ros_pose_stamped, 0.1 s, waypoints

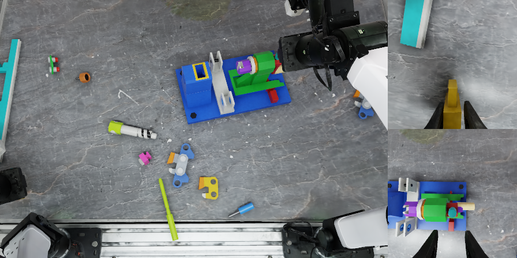R 391 -208 182, 48 14 -87, 23 -97 -3, 34. L 132 412 27, 25 7 -97, 28 -96 0, 26. Camera 3 6 815, 32 -1 -95, -1 -100 1
right_pose: {position: {x: 0.3908, y: -0.2084, z: 0.1823}, orientation: {x: -0.960, y: -0.108, z: -0.255, w: 0.045}}
right_gripper: {position: 0.0344}
left_pose: {position: {x: 0.1320, y: 0.4117, z: 0.0270}, orientation: {x: -0.982, y: -0.140, z: -0.129, w: 0.017}}
left_gripper: {position: 0.0259}

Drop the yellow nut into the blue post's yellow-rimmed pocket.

right_pose: {position: {x: 0.3906, y: -0.2092, z: 0.1817}, orientation: {x: -0.961, y: -0.105, z: -0.251, w: 0.045}}
right_gripper: {position: 0.0345}
left_pose: {position: {x: 0.1342, y: 0.4148, z: 0.0267}, orientation: {x: -0.982, y: -0.136, z: -0.131, w: 0.027}}
left_gripper: {position: 0.0250}
